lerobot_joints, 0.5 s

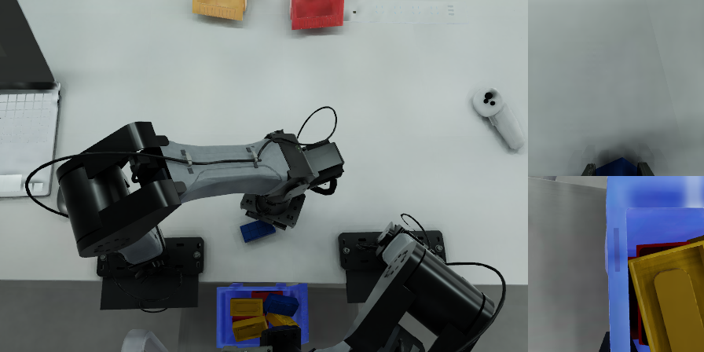R joints 138 110 46 -22 27 47, -161 16 256, 26 37 -89, 96 -4 27, 7. L joints -69 96 53 -54 6 -46, 69 3 328, -14 8 -99, -38 -92 -2, 29. Camera -82 17 1105, 29 -1 -96, -3 -100 0
{"right_j1.pos": 138.2, "right_j2.pos": 110.3, "right_j3.pos": 45.8, "right_j4.pos": -22.3, "right_j5.pos": 26.8, "right_j6.pos": 46.6, "right_grip.pos": 8, "left_j1.pos": -68.8, "left_j2.pos": 95.7, "left_j3.pos": 52.8, "left_j4.pos": -54.4, "left_j5.pos": 5.9, "left_j6.pos": -46.0, "left_grip.pos": 32}

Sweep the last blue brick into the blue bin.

{"right_j1.pos": 138.2, "right_j2.pos": 110.3, "right_j3.pos": 45.8, "right_j4.pos": -22.3, "right_j5.pos": 26.8, "right_j6.pos": 46.6, "right_grip.pos": 0, "left_j1.pos": -69.8, "left_j2.pos": 91.2, "left_j3.pos": 48.3, "left_j4.pos": -52.8, "left_j5.pos": 8.1, "left_j6.pos": -58.0, "left_grip.pos": 32}
